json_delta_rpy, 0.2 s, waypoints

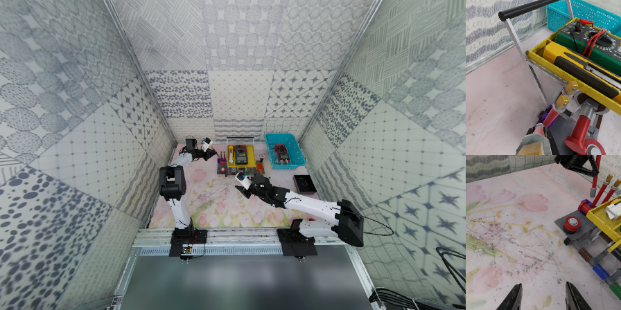R 235 18 190, 52 69 -50, 83 -55 9, 40. L 501 184 164, 43 -80 -42, -82 -54 18, 10. Camera -113 57 887, 63 -1 -77, -1 -100 0

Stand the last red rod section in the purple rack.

{"right": {"position": {"x": 0.5, "y": 0.8, "z": -0.3}, "rotation": {"roll": -0.1, "pitch": 0.0, "yaw": -0.4}}, "left": {"position": {"x": -2.1, "y": 1.6, "z": -11.2}, "rotation": {"roll": 0.2, "pitch": 0.7, "yaw": 0.4}, "grip": 0.00}}
